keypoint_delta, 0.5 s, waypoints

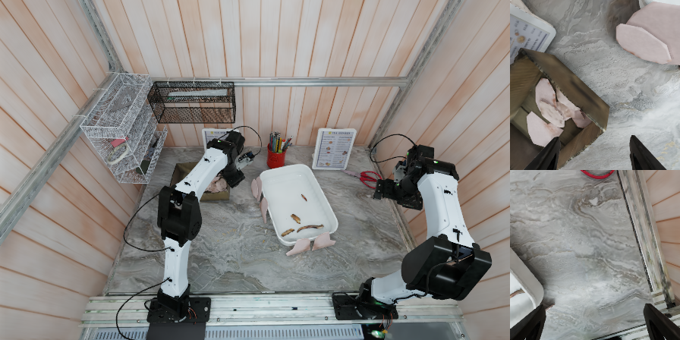R 463 680 409, 9 97 24, 94 0 -35, 94. L -103 745 551, -3 97 26, 64 22 -73, 64. Camera 879, -1 78 63, 100 1 0

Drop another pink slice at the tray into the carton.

R500500501496500501505499498 L626503418457485570461499450
